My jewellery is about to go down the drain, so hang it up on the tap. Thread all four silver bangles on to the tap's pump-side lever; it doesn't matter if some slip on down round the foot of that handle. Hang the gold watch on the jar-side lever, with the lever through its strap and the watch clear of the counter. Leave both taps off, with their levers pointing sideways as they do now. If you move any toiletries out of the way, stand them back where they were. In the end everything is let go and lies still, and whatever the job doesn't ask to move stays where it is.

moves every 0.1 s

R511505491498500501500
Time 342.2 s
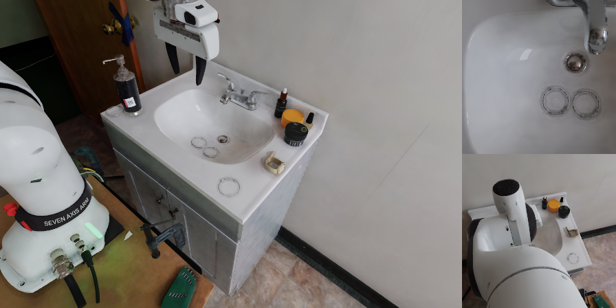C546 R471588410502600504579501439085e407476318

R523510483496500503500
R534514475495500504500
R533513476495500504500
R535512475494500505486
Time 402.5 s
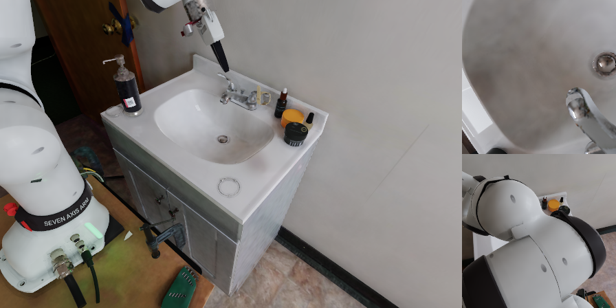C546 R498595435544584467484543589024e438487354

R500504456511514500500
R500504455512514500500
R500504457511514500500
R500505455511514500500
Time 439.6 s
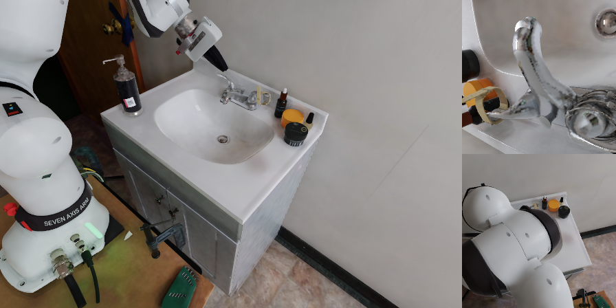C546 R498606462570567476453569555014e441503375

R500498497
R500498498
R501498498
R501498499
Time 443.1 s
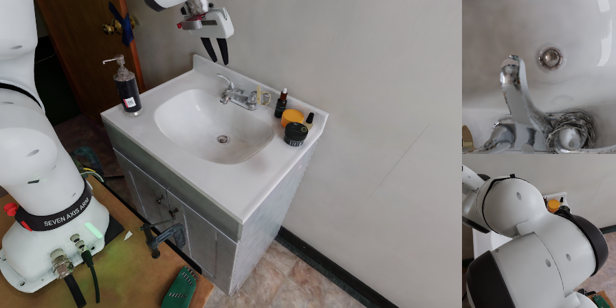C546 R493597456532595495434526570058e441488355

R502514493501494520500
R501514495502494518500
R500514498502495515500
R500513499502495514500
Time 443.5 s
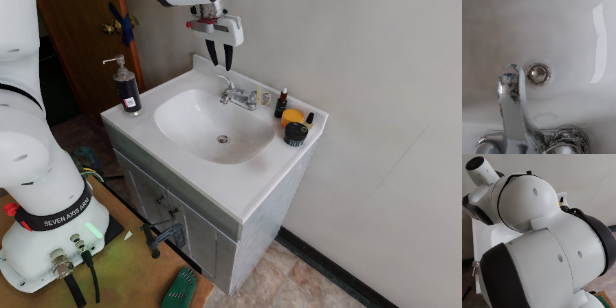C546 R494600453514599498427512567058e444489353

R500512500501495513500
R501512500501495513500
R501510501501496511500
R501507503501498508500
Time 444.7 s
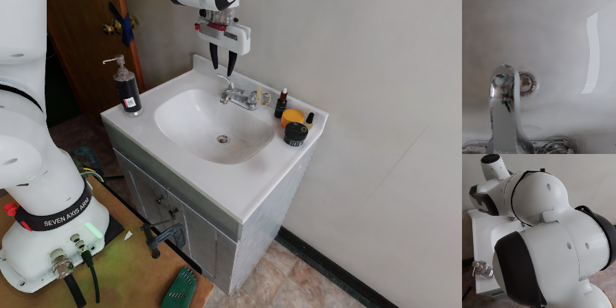C546 R495603453500600500423500563058e449491353

R499511500
R499522500
R500529501
R503533503
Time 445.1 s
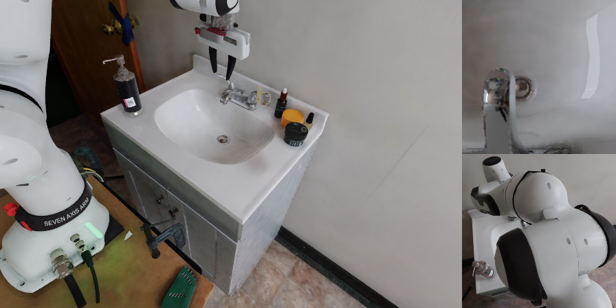C546 R494608452497600499422498563058e451493354

R507525507
R510516509501500496500
R512507510501501496500
R512502511501501496500
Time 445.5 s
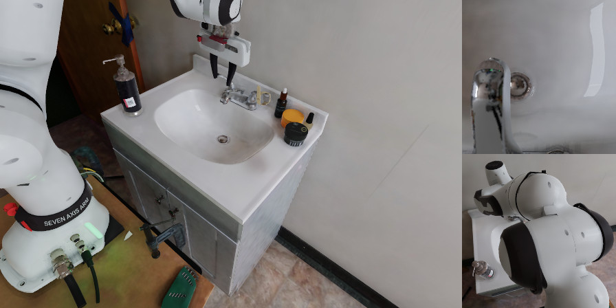C546 R495613454496600499422497563058e454496356

R512501510501501496500
R512501509501501496500
R512502509500501496500
R513501508500501496500
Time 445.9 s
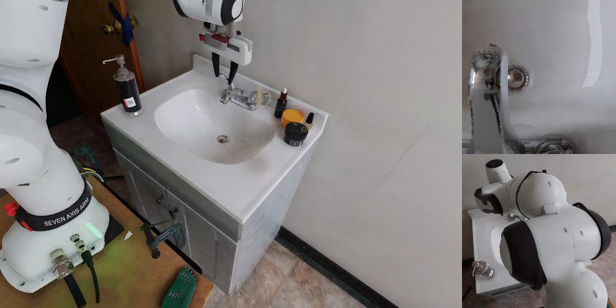C546 R496613456496600500422496563058e455497357

R511501507499501495500
R511501507500501495500
R508499503501501495500
R505497499501501495500
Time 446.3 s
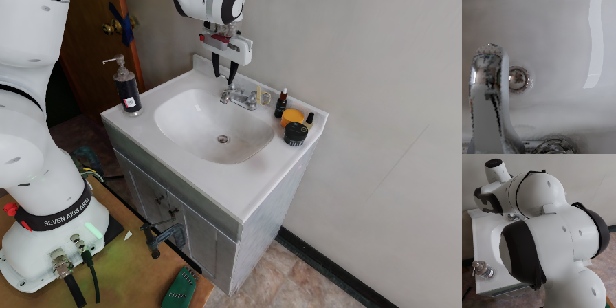C546 R496613456496600499422497562058e455497358

R504484497501501495500
R503471496502501495500
R502460495507501490500
R502450495513502486500
R501452493517502483500
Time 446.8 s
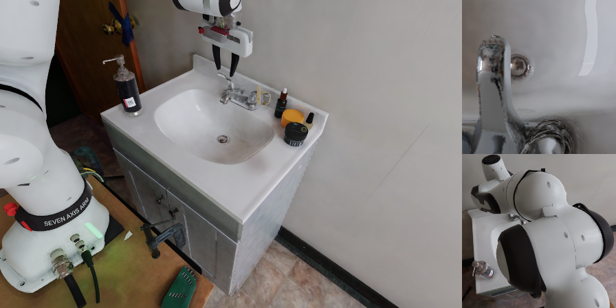C546 R498605459502600507421498562058e452494355

R497460485518502482500
R494469481519503482500
R492473479519503482500
R493482479514503486500
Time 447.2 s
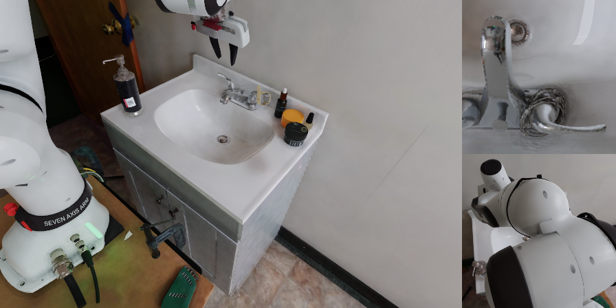C546 R497596459516595525421497561058e443486348

R494488480508503490500
R497492482504503494500
R499494486502503495500
R500495489502503496500
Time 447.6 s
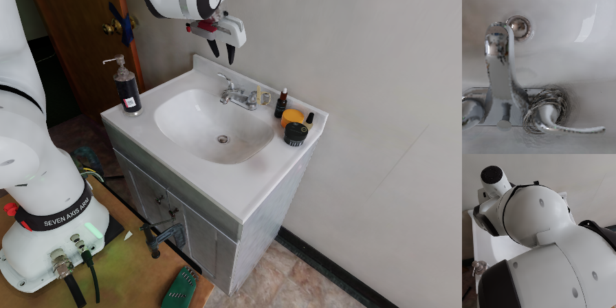C546 R496594457520594528421498562058e438484346

R500496490502503496500
R500497491501502497500
R499498493
R499498496
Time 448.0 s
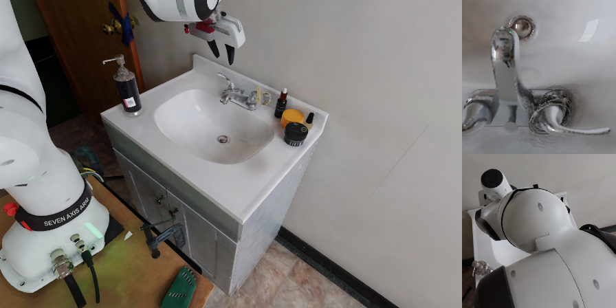C546 R496593455523593529422500563058e436483344

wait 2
R501501502
R501501502
R501501502
R501501502
R501501502
R501501502
R501501502
R501501502
R501501502
R501501502
R501501502
R500501502
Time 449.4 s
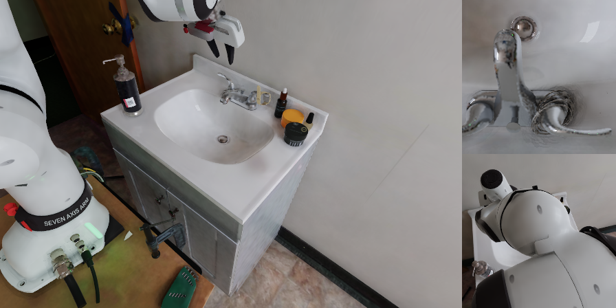C546 R496593454524593529423500563058e436482344

R500501502
hold
hold
hold
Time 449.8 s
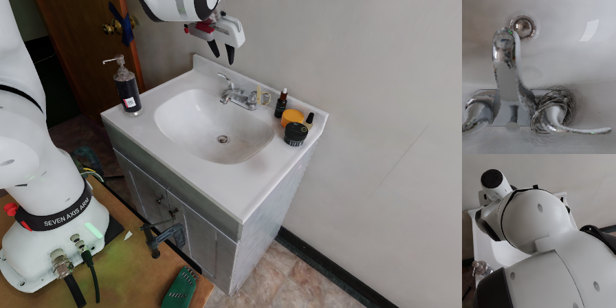C546 R496593455524593529423500564058e436482344

hold
hold
hold
hold
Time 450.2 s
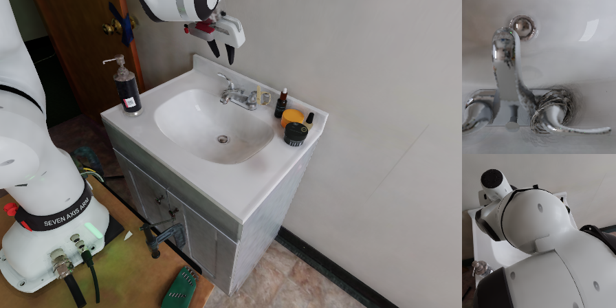C546 R496593455524593529423500564058e436482344

done
